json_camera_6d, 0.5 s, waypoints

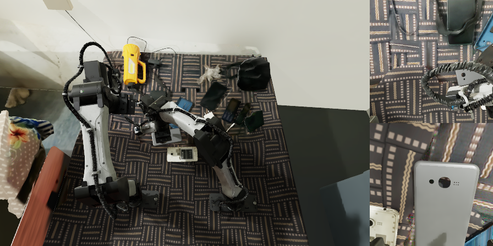R -108 50 945, -8 44 89, -23 -88 42, 82. L -236 -62 739, 1 3 100, 100 4 -1, 94. Camera 932, 2 -49 -87
{"right": {"position": [-0.108, 0.050, 0.945], "rotation": [-0.970, 0.170, -0.173, -0.229, -0.881, 0.415], "gripper": 0.082}, "left": {"position": [-0.236, -0.062, 0.739], "rotation": [0.039, -0.999, 0.029, 0.999, 0.039, -0.015], "gripper": 0.094}}

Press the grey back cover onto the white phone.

{"right": {"position": [-0.111, 0.062, 0.991], "rotation": [-0.981, 0.161, -0.106, -0.188, -0.919, 0.346], "gripper": 0.083}, "left": {"position": [-0.236, -0.062, 0.738], "rotation": [0.039, -0.999, 0.028, 0.999, 0.039, -0.015], "gripper": 0.094}}
